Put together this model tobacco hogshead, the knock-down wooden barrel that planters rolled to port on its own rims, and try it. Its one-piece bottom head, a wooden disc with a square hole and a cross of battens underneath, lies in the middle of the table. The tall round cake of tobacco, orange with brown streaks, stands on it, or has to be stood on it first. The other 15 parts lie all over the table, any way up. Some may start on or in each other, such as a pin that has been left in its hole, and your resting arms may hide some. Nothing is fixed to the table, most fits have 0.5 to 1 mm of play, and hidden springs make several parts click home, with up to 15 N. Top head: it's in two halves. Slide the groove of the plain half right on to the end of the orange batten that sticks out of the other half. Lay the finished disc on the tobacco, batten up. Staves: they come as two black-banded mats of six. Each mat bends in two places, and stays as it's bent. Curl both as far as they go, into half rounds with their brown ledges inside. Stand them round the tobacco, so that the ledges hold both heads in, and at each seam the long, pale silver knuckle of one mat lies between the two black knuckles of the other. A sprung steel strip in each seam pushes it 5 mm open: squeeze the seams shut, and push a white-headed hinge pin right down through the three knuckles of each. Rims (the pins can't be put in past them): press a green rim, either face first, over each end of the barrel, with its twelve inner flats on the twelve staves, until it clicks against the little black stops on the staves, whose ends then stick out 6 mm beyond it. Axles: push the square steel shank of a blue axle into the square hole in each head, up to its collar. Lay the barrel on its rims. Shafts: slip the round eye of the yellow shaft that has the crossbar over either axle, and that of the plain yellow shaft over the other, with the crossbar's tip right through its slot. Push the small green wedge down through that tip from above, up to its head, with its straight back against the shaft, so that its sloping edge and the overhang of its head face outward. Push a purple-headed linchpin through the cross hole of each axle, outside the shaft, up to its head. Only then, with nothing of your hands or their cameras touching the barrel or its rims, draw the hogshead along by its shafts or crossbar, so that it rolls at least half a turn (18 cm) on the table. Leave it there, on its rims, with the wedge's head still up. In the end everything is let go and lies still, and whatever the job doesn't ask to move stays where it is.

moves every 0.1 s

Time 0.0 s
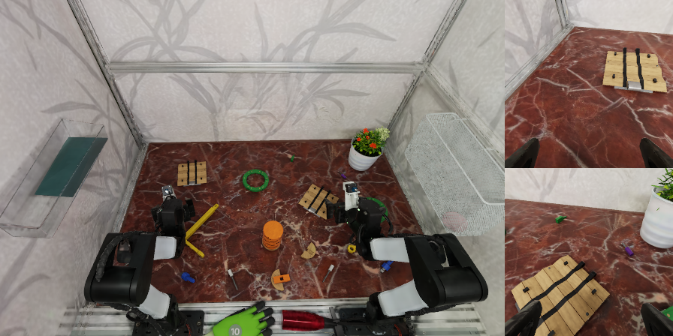C551 R581702378487538592598494516093 L426705376468545583594505533093

L511497494496505501460
L523495487491510501460
L532490480488515503472
L539488477485518504494
L539493474482519505500
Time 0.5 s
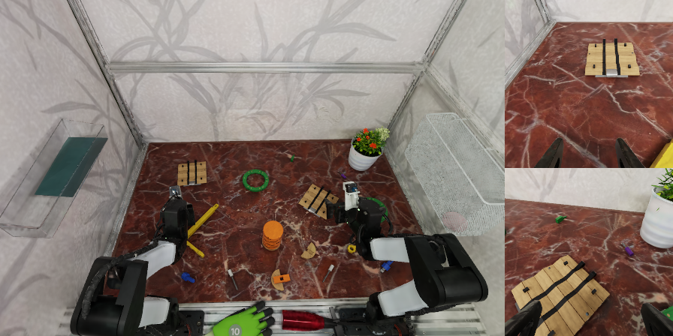C551 R581702378487538592598494516093 L436702370479553583598509519048

L539497474480519506500
L539497473480519506500
L539498472480519507500
L538499471481519507500
L537499470481519507500
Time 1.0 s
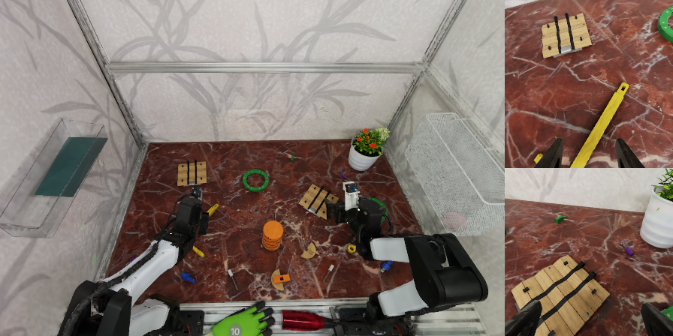C551 R581702378487538592598494516093 L453701361496570572598516490048

L536499470482519508500
L536498470483519508500
L523497478488513506500
L523499478488512506500
L526500477486514507500
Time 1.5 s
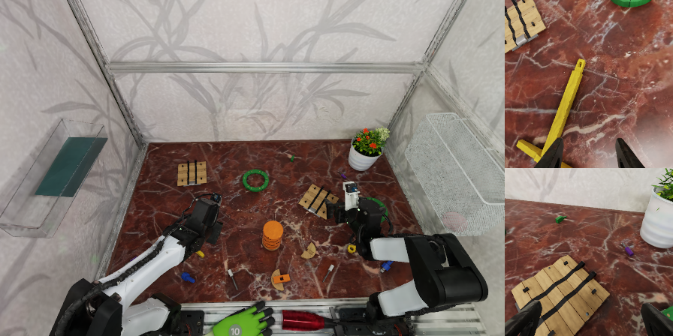C551 R581702378487538592598494516093 L466701352504581558592519467048

L522498483489511506500
L524497481489512506500
L526498478488513507500
L521498482490511506500
L524498480490512507500
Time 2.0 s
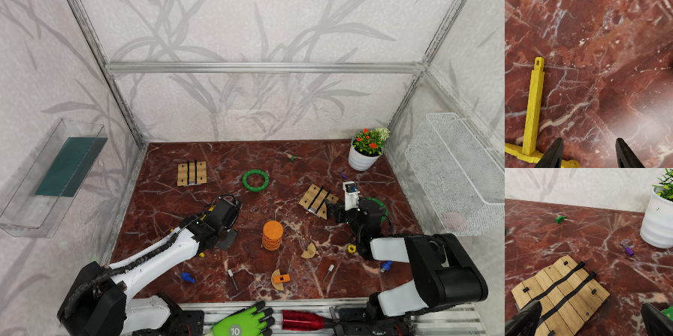C551 R581702378487538592598494516093 L478702346508589546583519448048

L526498477488513508500
L521498482490511507500
L523497480490512507500
L524498477488513508500
L520497481490511507500
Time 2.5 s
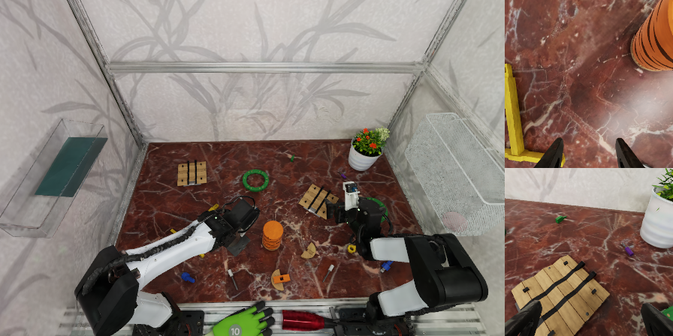C551 R581702378487538592598494516093 L489702339507594533572518433048

L523498478489513508500
L522498475488514510500
L518498480490511509500
L521498477489513510500
L521498474488514511500
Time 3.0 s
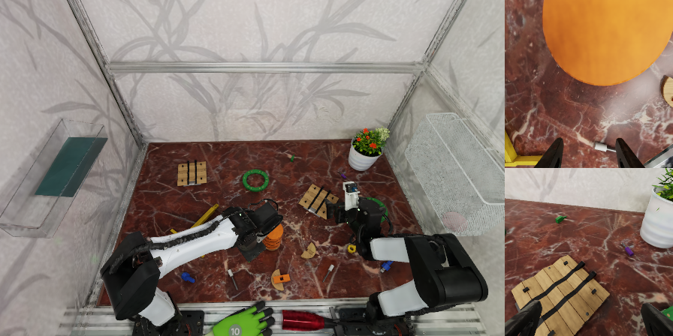C551 R581702378487538592598494516093 L500702332504598521559515421048

L516498479490511510500
L519499475489513511500
L518499472488514513500
L514497478490511511500
L516498474490513512500
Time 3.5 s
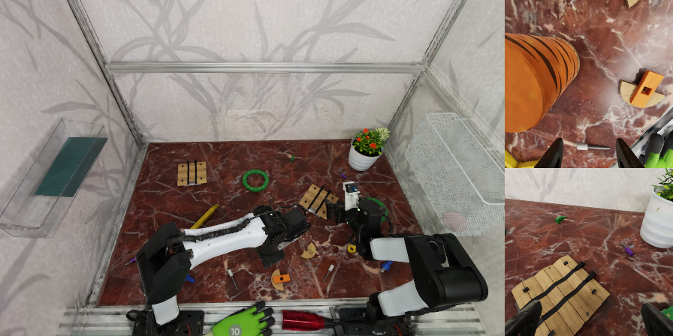C551 R581702378487538592598494516093 L512702325498599511544511411048

L515497472488514515500
L512497478490511513500
L511500476490512514500
L504500475490511515500
L508499477490512514500
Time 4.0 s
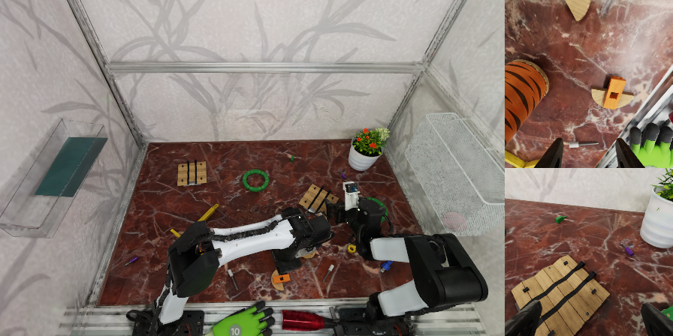C551 R581702378487538592598494516093 L523703319489599503530506405048

L502500481492509512500
L494504483493507512500
L490506486494506511500
L492507488494506510500
L493507488495506509500
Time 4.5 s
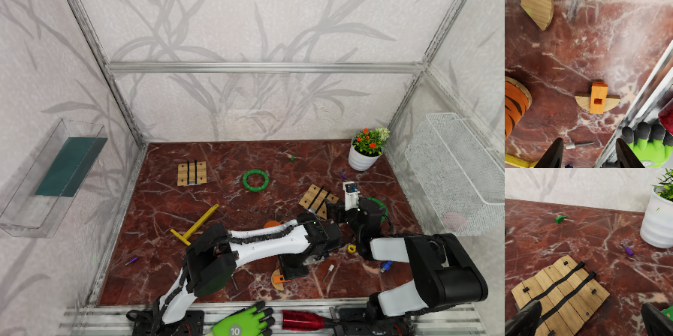C551 R581702378487538592598494516093 L526706315481598499521503402048

L494506489495505509500
L494505490496505508500
L494505490496504508500
L493505490496504508500
L493502491496503507500
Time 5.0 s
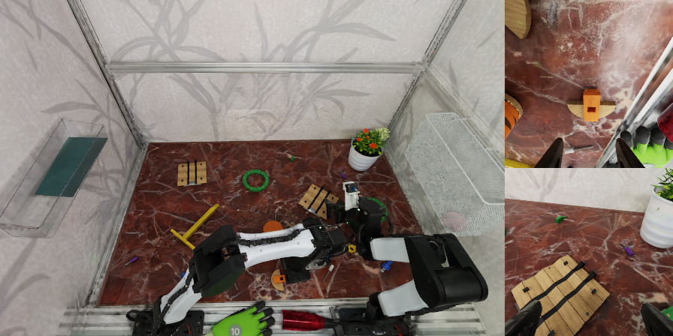C551 R581702378487538592598494516093 L527709313478598498517502402048

L492500493496503507500
L491498494497502506500
L490497494497502506500
L489497494497501506500
L489497494497501506500
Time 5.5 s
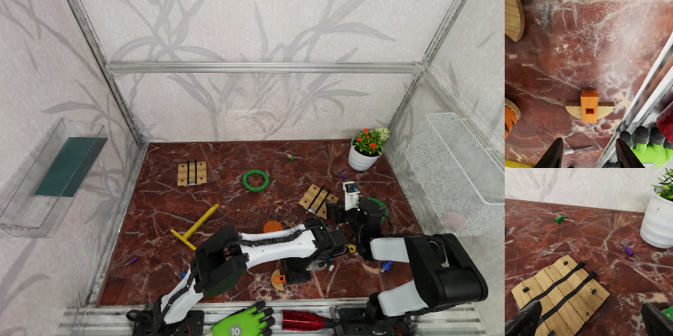C551 R581702378487538592598494516093 L527709312477597497516500401048

L491498495498501506500
L493498496498501505500
L495499497499501503500
L496500498
L498500500
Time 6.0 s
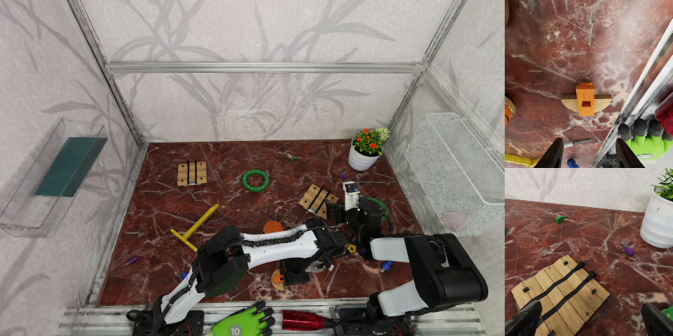C551 R581702378487538592598494516093 L525709311473596495515499401048

hold
hold
hold
hold
hold
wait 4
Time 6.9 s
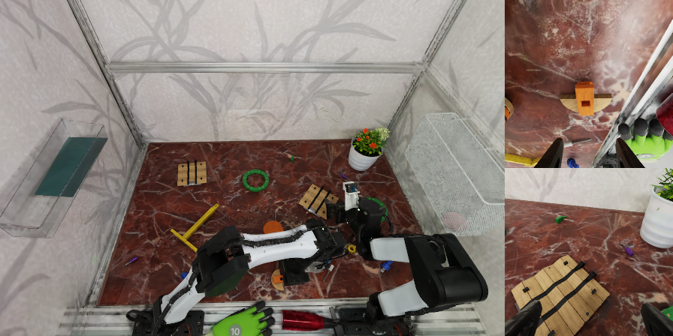C551 R581702378487538592598494516093 L525709311472596495515499401048

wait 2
L501508502500499499500
L500515504
L500519505501498499500
L503518505
L504512506501498498500
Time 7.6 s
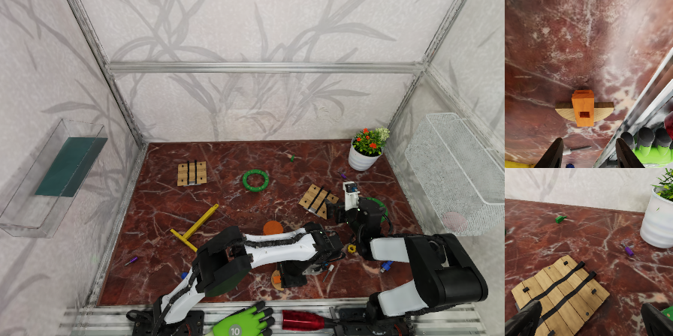C551 R581703378487538592598494516093 L524714311472596495515499401048

L503511505
L501512505
L499513504
L500512504
L500512503
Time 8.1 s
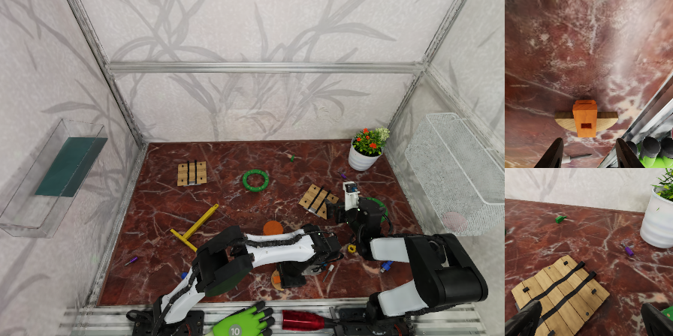C551 R581703378487538592598494516093 L524717311473596495515499401048

L499513503
L499511503
L500508504
L502505504
L501505504
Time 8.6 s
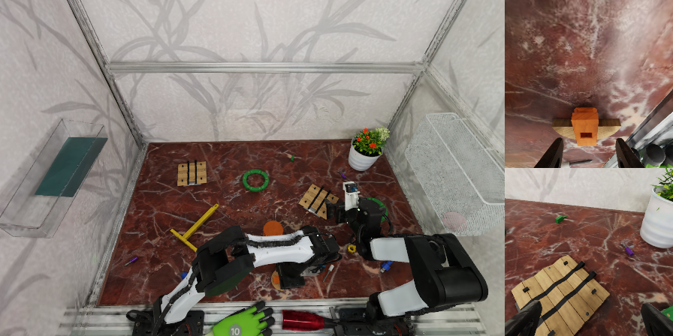C551 R581703378487538592598494516093 L523719311473596495515499401048

L500504503
L500504503500499500495
L500504502500499500495
L499504501500499501494
L499503500500499501494
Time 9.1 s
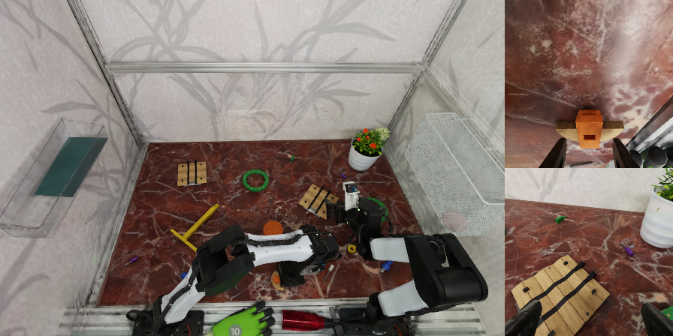C551 R581703378487538592598494516093 L524719312474596495516499401041

L499503500500500501494
L499502500500500501494
L500501500500500500494
L500500500500500500494
L500500500500500500494
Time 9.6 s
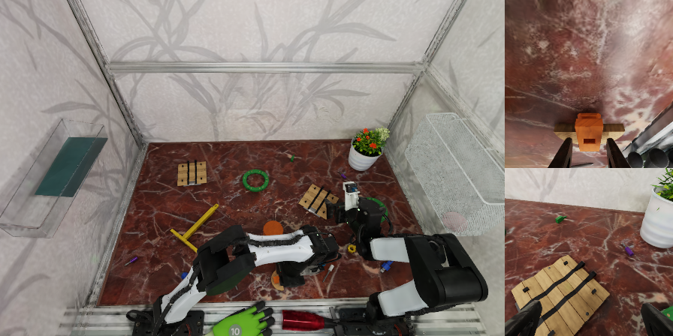C551 R581703378487538592598494516093 L524720312473596495516499401030

L500500500500500500494
L500500500500500500494
L500500500500500500494
L500500500500500500494
L500500500500500500494
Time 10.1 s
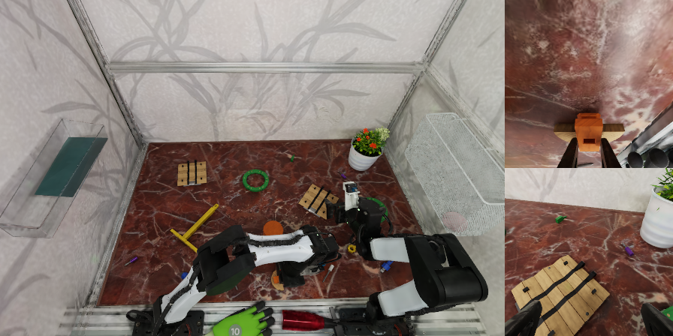C551 R581703378487538592598494516093 L524720312473596495516499401020

L500500500500500500494
L500500500500500500495
L500500500500500500495
L500500500500500500507
hold
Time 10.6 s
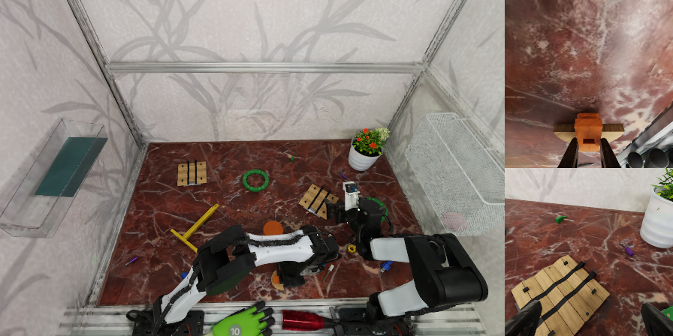C551 R581703378487538592598494516093 L524720312473596495516499401020

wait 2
L501488502500502500500
L502477504500505500500
L506468511500512500500
L510463518501519500500
L511469526501524501500
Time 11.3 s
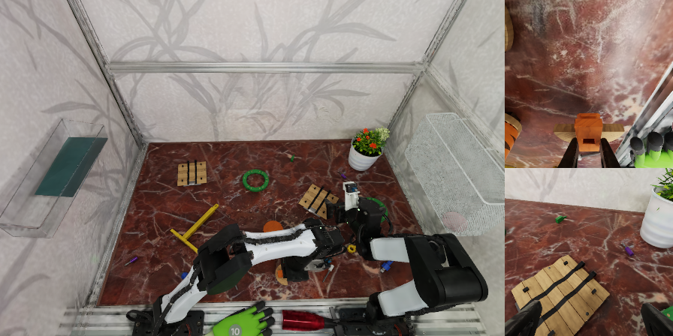C551 R581703378487538592598494516093 L528712315476597498507499400020

L509478530501526503500
L509487533501528504500
L510490535501529504500
L512490535501529503500
L514490535501530502500
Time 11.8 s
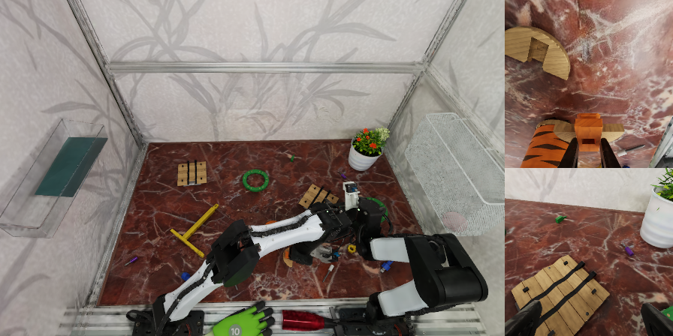C551 R581703378487538592598494516093 L534710328476597506477500403020

L514491535501530502500
L514493534502529501500
L508494524502522501500
L505499519501521502500
L506502516501519503500
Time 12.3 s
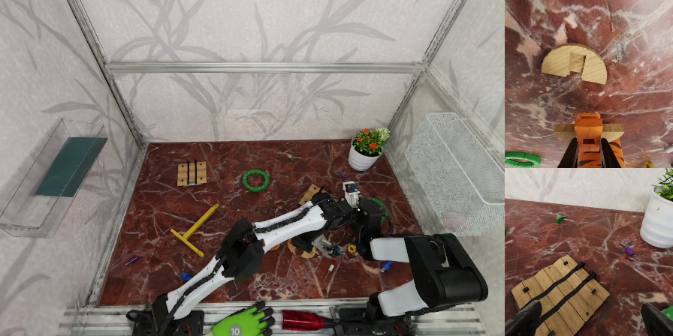C551 R581703378487538592598494516093 L539711339478597512451500413020

L510504517501518502500
L507503514501514502500
L502503510501511501500
L500501507501509501500
L502501506502507500500
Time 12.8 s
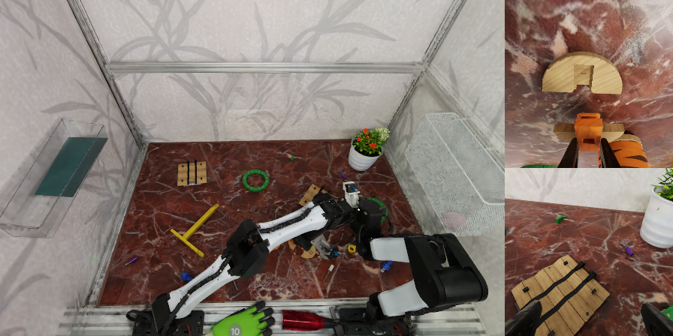C551 R581703378487538592598494516093 L541716342477596514440497420020

L505498506503506498500
L505500506503506497500
L505501506502506498500
L507495507503505496500
L509489508504504495500
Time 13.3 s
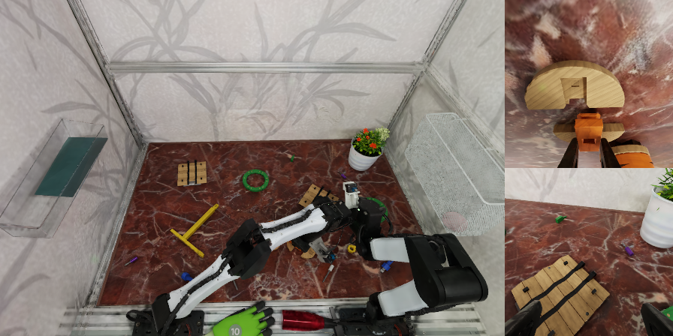C551 R581703378487538592598494516093 L540720342475596514436494424020

L509489507504503494500
L509489507504502495500
L508489507503502495500
L509489507504501494500
L509489507504501494500
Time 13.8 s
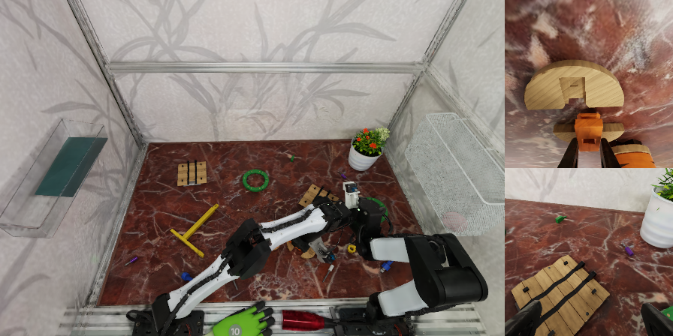C551 R581703378487538592598494516093 L540720342476596515435495425020

L508489506503501495500
L506489505502501496500
L502489502
L502489501
L501489500
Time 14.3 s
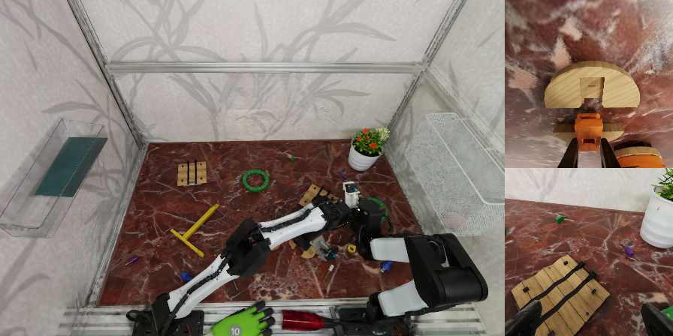C551 R581703378487538592598494516093 L542719344479596517434499425020

L501491499
L499494499
L497498498
L497501498
L497502498
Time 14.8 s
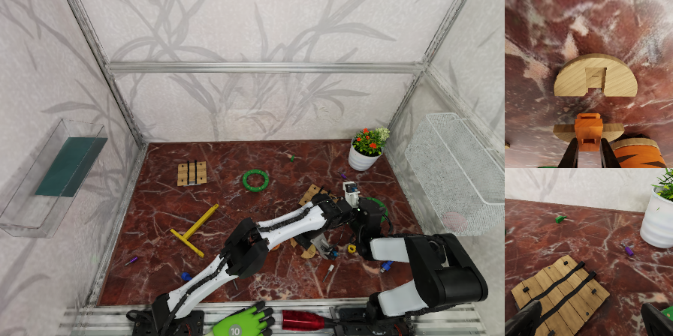C551 R581703378487538592598494516093 L543717344481597518434500425020

L499502498
L499503499
L500503499
L500503499
L500503499
L500503499
L500503500
L500503500
L500502500
L497506500
L495509500500500502500
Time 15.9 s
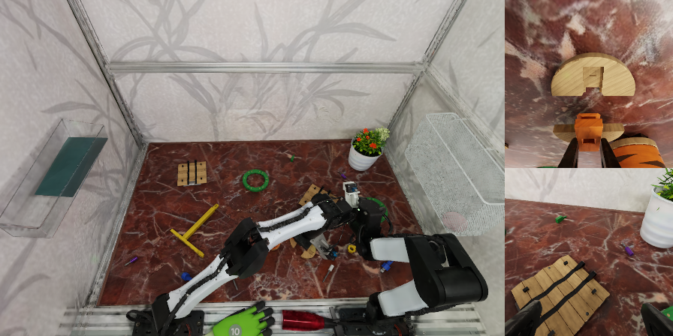C551 R581703378487538592598494516093 L542718344479596517434499425020

L493511500
L495507502
L497504503502500500500
L500503501
L502504499
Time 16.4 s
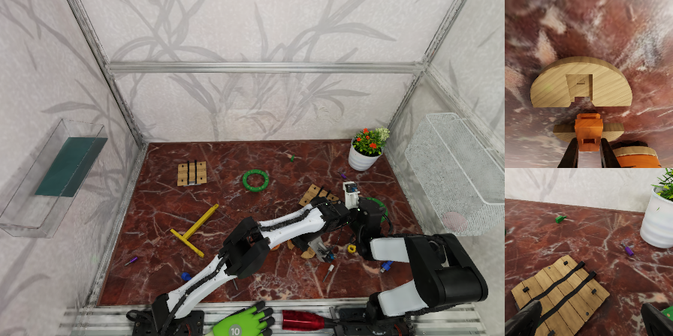C551 R581703378487538592598494516093 L540720343478596517434498425020

L504505497
L504506498501500500500
L503506498
L503506498
L502506499
L502506499
L502506499
L502506499
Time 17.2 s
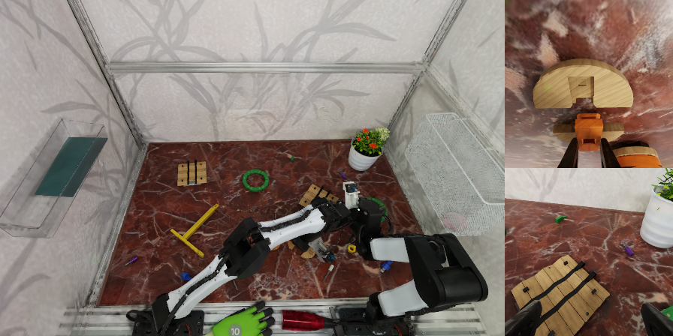C551 R581703378487538592598494516093 L541720343478596518433499426020

L501506499
L501506499
L501506499
L500506499
L500505498
L500505498
L500505499
L499505499
L501504497
L503503496
L505503494
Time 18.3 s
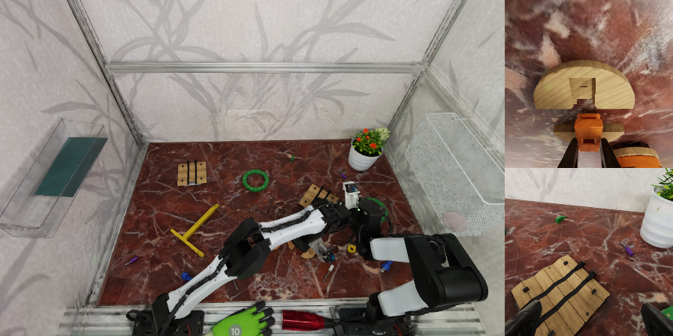C551 R581703378487538592598494516093 L541720343477595519434499425020

L508502492
L510503490
L509502490
L508502491497500499500
L507502493497500499500
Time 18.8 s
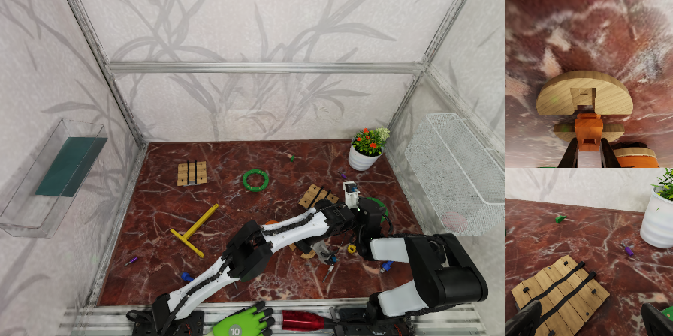C551 R581703378487538592598494516093 L542720342476595520434499425020

L506502494497500498500
L505502494497500498500
L505502494497501498500
L505502494497501499500
L505502494497501499500
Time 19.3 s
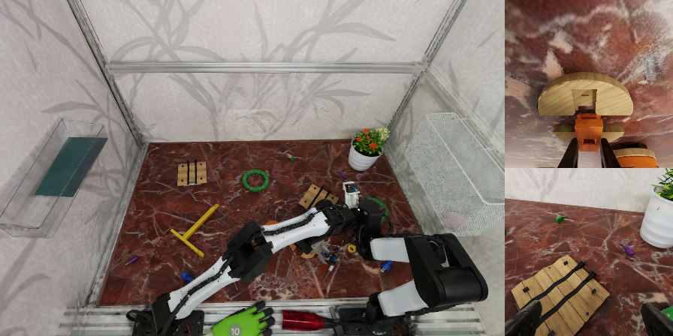C551 R581703378487538592598494516093 L542720342476595520434499425020

L504502494497501499500
L502502496
L502502496
L502502496
L499501500
L495499504
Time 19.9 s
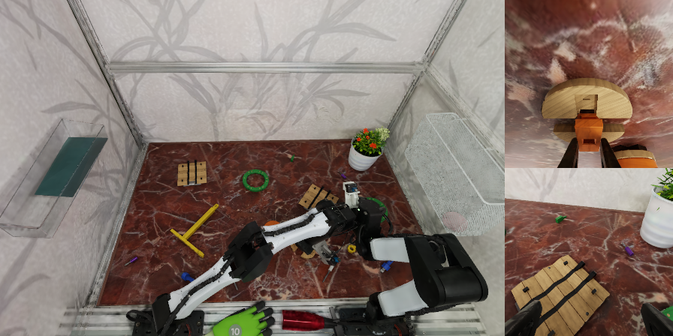C551 R581703378487538592598494516093 L543720341477595519434499425020

L490499505499500499500
L485498505
L486499504
L485498504
L482498505499499503500
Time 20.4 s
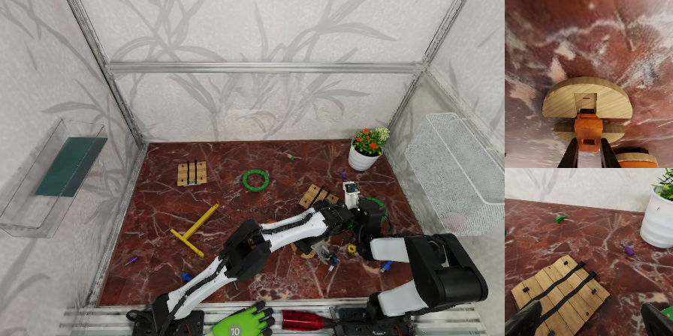C551 R581703378487538592598494516093 L543720341481596520433502426020

L479498505499499503500
L478498505499499504500
L480499503498499505500
L482499500498499506500
L483500498498499506500
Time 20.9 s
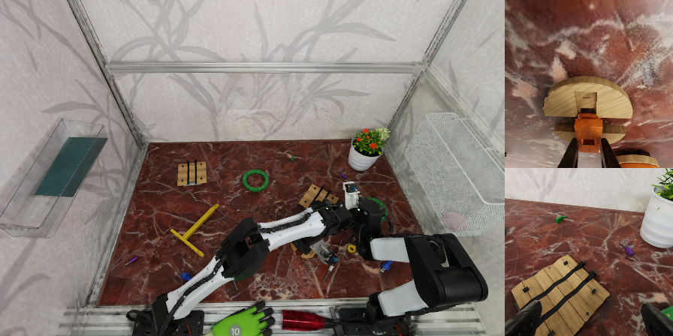C551 R581703378487538592598494516093 L543720341483597520433504426020

L483500499498499506500
L483500499498499506500
L482500500498499506500
L482500500498499506500
L482500500498499506500
L482500500498499506500
L482500500498499506500
L482500500498499506500
L481500497498499506500
L479499494498499506500
L478499493498499506500
L476499492498499507500
L476499489498499508500
L477499488497499508500
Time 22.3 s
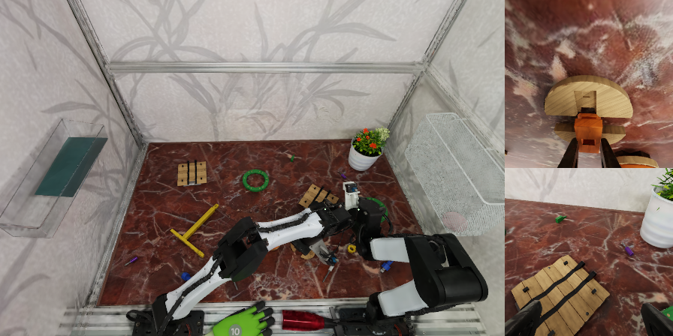C551 R581703378487538592598494516093 L543720341485597521433506426020

L479499486497498509500
L482499486497498509500
L482499487497498509500
L483498491498499508500
L483498496499499507500
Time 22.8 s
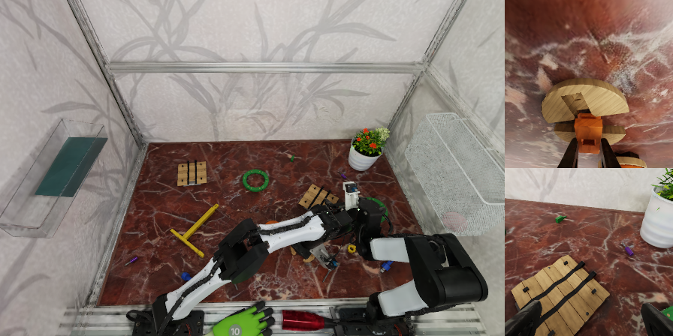C551 R581703378487538592598494516093 L543720338484597519434504425020

L483498497499499507500
L483498497499499507500
L483498497499500507500
L483498497499500507500
L484498497499500507500
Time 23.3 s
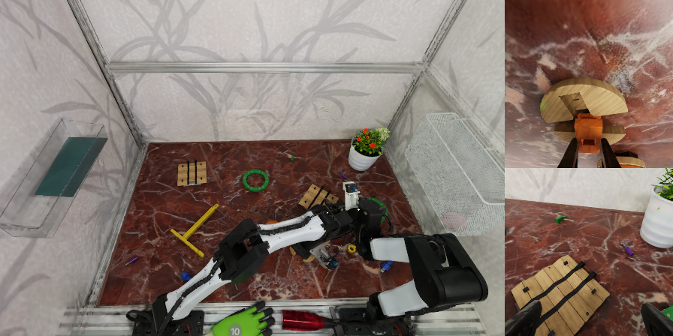C551 R581703378487538592598494516093 L542720338483597519434503425020

L484498498499500506500
L486498499499500505500
L489498500500500504500
L490498500500500504500
L490498500500500504500
L487497503500499504500
L484495506500499504500
